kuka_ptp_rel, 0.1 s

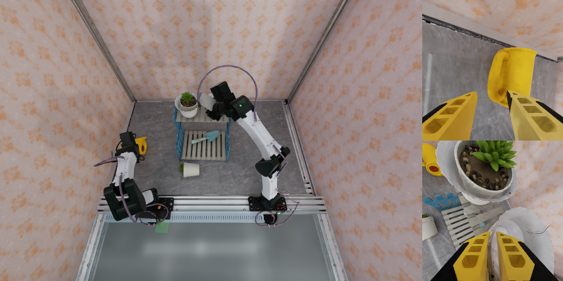R joints 40 112 136 -69 1 -32, 379 5 343, 55 44 -71, 83 -41 38, 10. L joints 24 69 43 -36 -16 -79, 250 446 102, 32 42 -85, 90 14 41, 45. Camera -160 -4 985, 50 0 -87, 0 -100 -1

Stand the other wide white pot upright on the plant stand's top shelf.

R: PTP_REL {A1 -0.02, A2 -0.23, A3 -0.65, A4 0.42, A5 -0.02, A6 -0.01}
R: GRIP(0.0)
L: PTP_REL {A1 0.19, A2 0.47, A3 -0.31, A4 0.89, A5 0.13, A6 0.28}
L: GRIP(43.7)
